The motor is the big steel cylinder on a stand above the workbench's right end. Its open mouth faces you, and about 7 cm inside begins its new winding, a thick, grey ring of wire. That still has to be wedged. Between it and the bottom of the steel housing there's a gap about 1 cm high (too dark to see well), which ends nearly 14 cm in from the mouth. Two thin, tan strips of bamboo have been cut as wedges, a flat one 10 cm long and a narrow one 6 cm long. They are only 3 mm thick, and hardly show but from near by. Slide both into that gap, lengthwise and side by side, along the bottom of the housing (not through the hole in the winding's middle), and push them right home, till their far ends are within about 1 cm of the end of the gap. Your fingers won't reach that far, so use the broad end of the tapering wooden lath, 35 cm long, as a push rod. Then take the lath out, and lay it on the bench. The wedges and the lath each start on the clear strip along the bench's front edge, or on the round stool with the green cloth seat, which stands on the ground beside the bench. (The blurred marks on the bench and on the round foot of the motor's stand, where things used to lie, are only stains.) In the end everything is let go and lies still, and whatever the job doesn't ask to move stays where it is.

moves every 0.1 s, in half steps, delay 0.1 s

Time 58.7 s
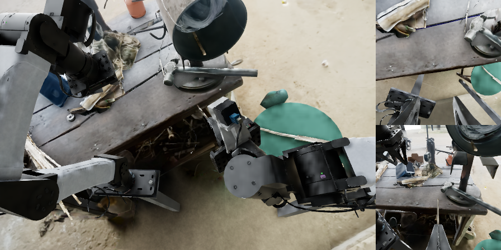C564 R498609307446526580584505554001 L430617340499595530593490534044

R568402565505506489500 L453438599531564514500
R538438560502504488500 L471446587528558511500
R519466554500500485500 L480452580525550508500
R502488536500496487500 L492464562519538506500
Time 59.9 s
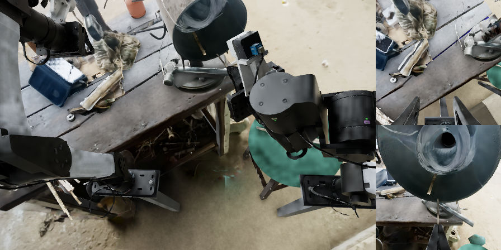C564 R508594324455527585588498548001 L419605358503590543600498496044

R501482498500498506500 L500494515507502498500
R502488499 L500496508
R502492501 L501498504
hold
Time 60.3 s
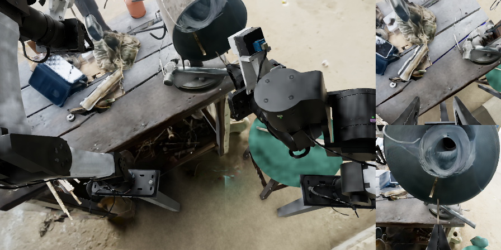C564 R508592324453526584587500549001 L419604360505588546600497495044

hold
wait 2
R498504508499502498500
R494506513497504495500
R486512531493508489500
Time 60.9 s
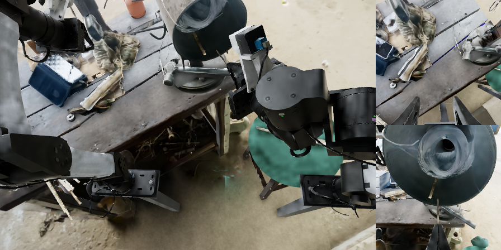C564 R508591324453525585588501548001 L419604360505588547600497494044

R478522546488512484500
R478532552487514479500
R479536548487512481500
R481534540490510484500
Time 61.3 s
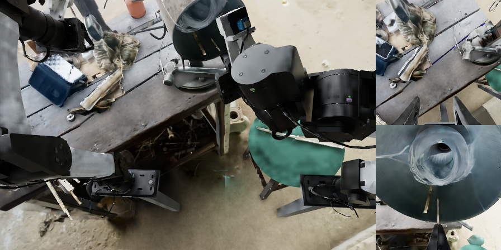C564 R505591332460530587591498542001 L419604360505588547600497494044

R485528537493510488500
R484524533495510490500
R485524535494510492500
R486522531494508492500
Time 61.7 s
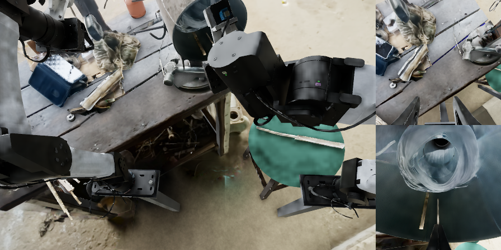C564 R502593339466533588593495537001 L419604360505588547600497494044

R490522526494508492500
R493520515496506493500
R496520505495504494500
R501520502495502494500
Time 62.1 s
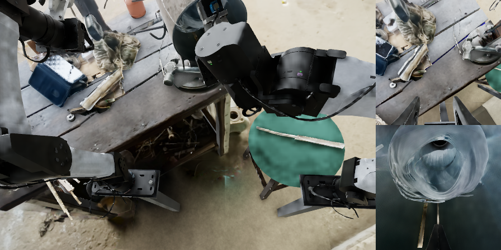C564 R500593343470534589594494534001 L419604360505588546600497494044

R502518501495502494500
R502518501497502495500
R502518501497502495500
R500516500
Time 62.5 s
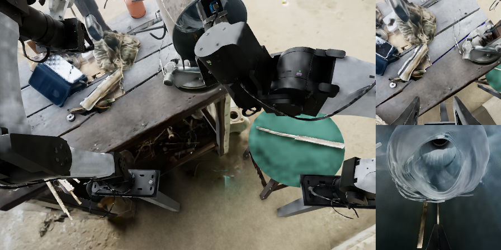C564 R500594343470535589594494534001 L419604360505588546600497494044

R500516500
R502512501
R502506501
hold
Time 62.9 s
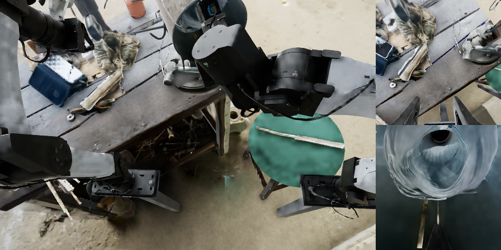C564 R500595343471536588594493534001 L419604360505588546600497494044

hold
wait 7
R502502501500500500514
R500502500500500500509
R500502500498500499506
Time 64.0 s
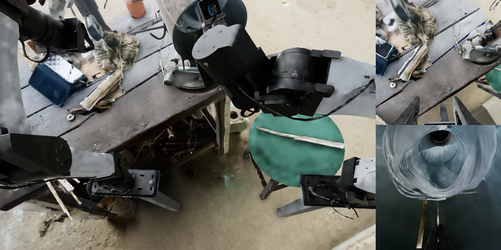C564 R500595343471536589594493534007 L419604360505588546600497494044

R502504499
R502504499
R502504499
R502504499
R502504499
R502504499
R502504499
R502504499
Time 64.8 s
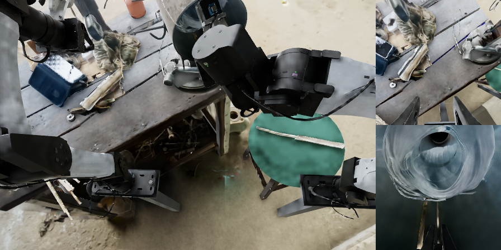C564 R500595343471536589594494533010 L419604360505588546600497494044

R505502491499498498500
R505502483501496498500
R514498460501490502500
R521496437501484502500
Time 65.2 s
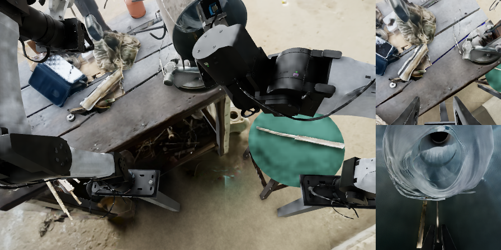C564 R500595342471536589594494534010 L419604360505588546600497494044

R527500431501484504500
R522500434500488508500
R521510452496502513500
R518510468496512520500
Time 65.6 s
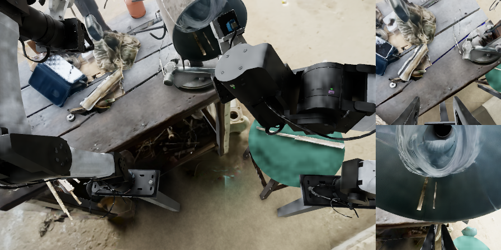C564 R505597333465538586592494540010 L419604360505588546600497494044

R531524480492528527500
R546538487490538533500
R567560491487550536505
R583578496486558538505
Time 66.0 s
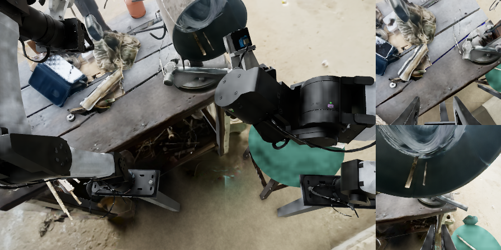C564 R511605329474543587596501529010 L419604360505588546600497494044

R596596502486562538510
R603608506486566538507
R603612511486566538510
R604612517489568536506
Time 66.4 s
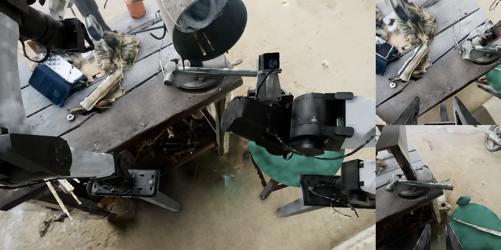C564 R526624328496551586599511498022 L419604360505588546600497494044

R597616519491566535509
R589622517490562533507
R580630518491560531510
R571634520490558533507
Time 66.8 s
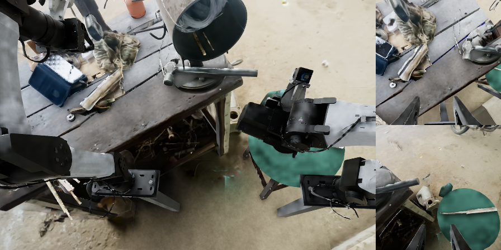C564 R545644331522558578591517462034 L419604360505588546600497494044

R564636522492558533510
R559636524492558533507
R554638527496556534500
R551638530498554535500
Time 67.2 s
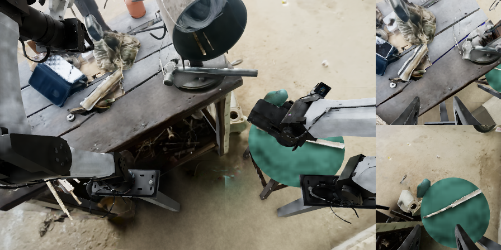C564 R562667333544567560571515431045 L419604360505588546600497494044

R548640534500554535500
R545642539502554534500
R540644541504554535500
R539646543506556535500
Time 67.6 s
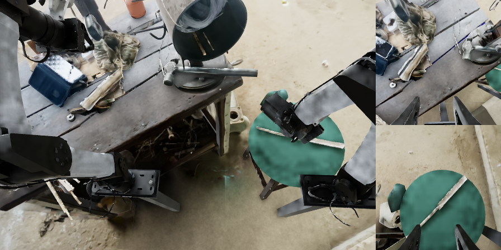C564 R576690333556575535542511410045 L419604360505588546600497494044

R532642552510556536500
R529640557512556537500
R523628549513550533500
R518616537510546530500
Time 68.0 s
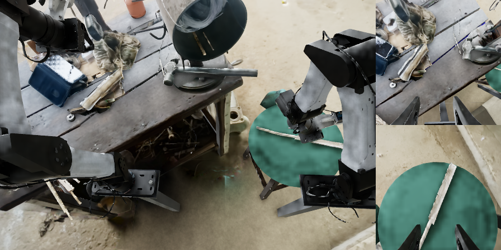C564 R587714336554583512507510401045 L419604360505588546600497494044

R509594526509536526500
R502578520508530521500
R498556512505522516500
R495540509505514512500
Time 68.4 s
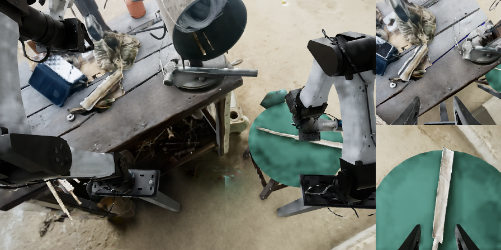C564 R590729339547588502484511402045 L419604360505588546600497494044

R493524508506508508500
R494514505505502506500
R494510505
R494508505
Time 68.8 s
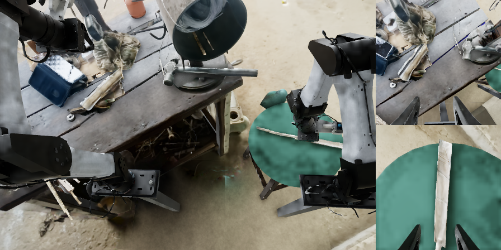C564 R590731339544590500478511403045 L419604360505588546600497494044

R497508503
R497508503
R498508501
R498506499
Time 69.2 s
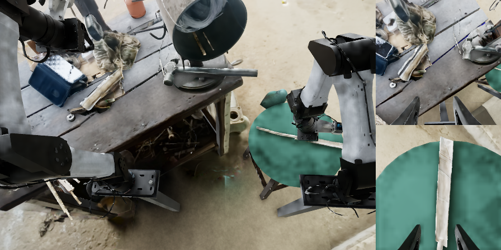C564 R590732340543590502478512403045 L419604360505588546600497494044

hold
hold
hold
hold
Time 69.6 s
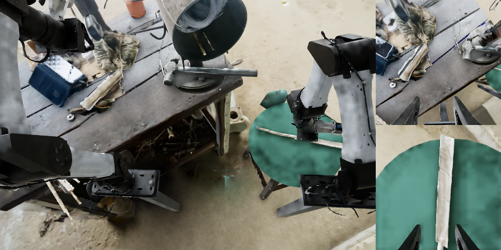C564 R590733340542591502478513403045 L419604360505588546600497494044

R503504497496502499500
R506510495
R516526490494508500496
R523536486490514499500
R522540490492514500500
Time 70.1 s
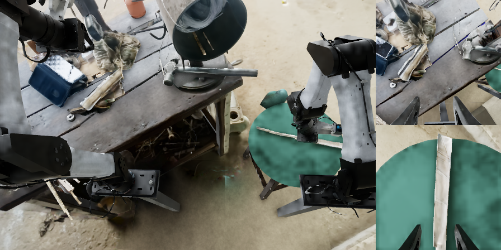C564 R591735339543590500477511403043 L419604360505588546600497494044

R515538492494510500500
R506528494496506501500
R504524495
R502514501500504500489
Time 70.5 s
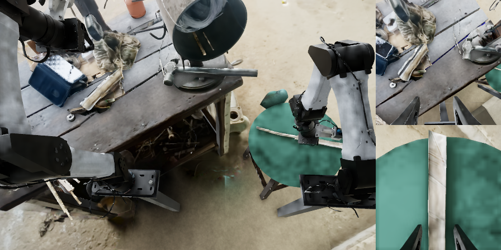C564 R593742337542590495473507404042 L419604360505588546600497494044

R501508504500504500489
R502502507502504499483
R502500507502504499488
R501498504502504499494
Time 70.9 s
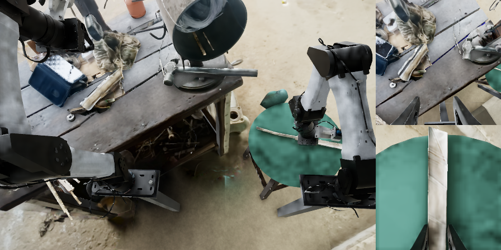C564 R593743337542590494473507404024 L419604360505588546600497494044

hold
R501498502500500500500
R501498502500494500500
R501496504500482500500
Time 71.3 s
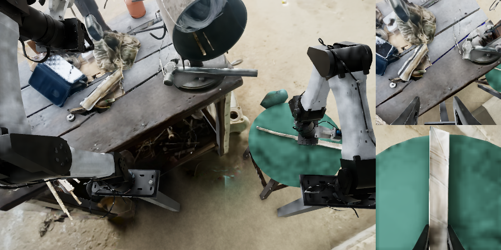C564 R593743337542590494472507404022 L419604360505588546600497494044

R501496504500472500500
R501494511502456501500
R500494513502444499500
R502494515502436499500
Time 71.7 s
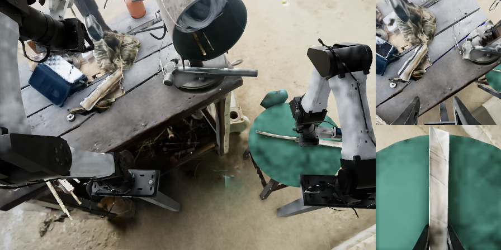C564 R593743337542591499483506402022 L419604360505588546600497494044

R501496523504430499500
R500498529506436500500
R500500527506442500500
R498498527506456500500
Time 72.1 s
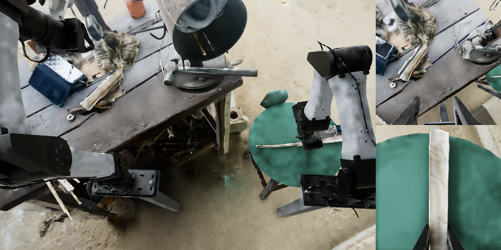C564 R594743336541591510512506401022 L419604360505588546600497494044

R497498524506466500500
R496498522506476500500
R497498516504484499500
R498498512502490501522
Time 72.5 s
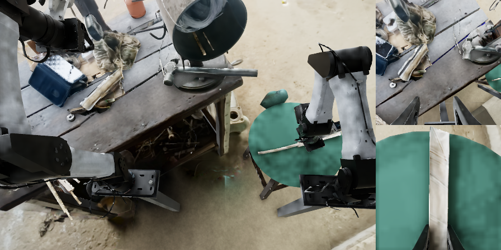C564 R594743338539591517526507404022 L419604360505588546600497494044

R499498510502492501522
R498490506502494501513
R499482498
R498478499502498492500
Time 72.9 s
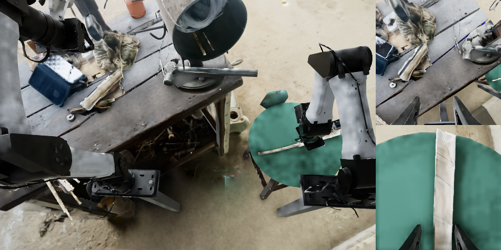C564 R594743338538590519529508405044 L419604360505588546600497494044

R499472510507500485500
R499470523516502469500
R499468523520504454500
R502468520524506441500
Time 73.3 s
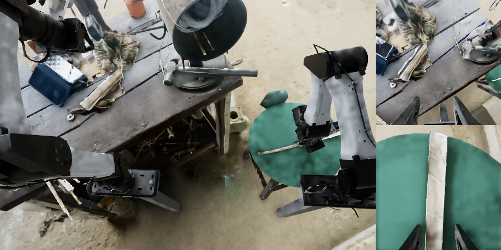C564 R593741337544588520531506405044 L419604360505588546600497494044

R510470507525510432500
R521472494522514434500
R524468489521514437500
R526466489518512449500
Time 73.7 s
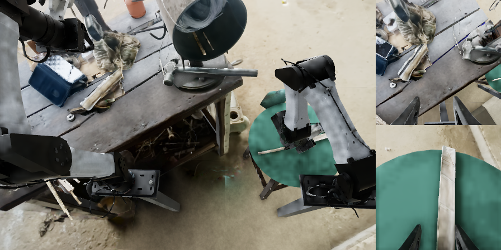C564 R590741340564571528533508406044 L419604360505588546600497494044

R524466491512510460500
R522470490509506471500
R515476492506504479500
R511480493503502484500
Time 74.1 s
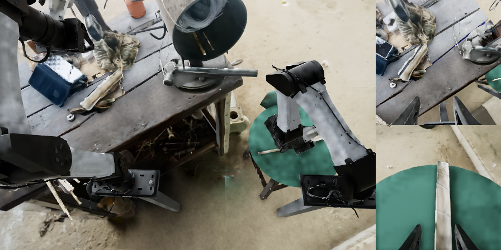C564 R592739339575560528529509405044 L419604360505588546600497494044

R507482496502500486500
R505484497502498488500
R504486499503498490500
R502492501502498494500
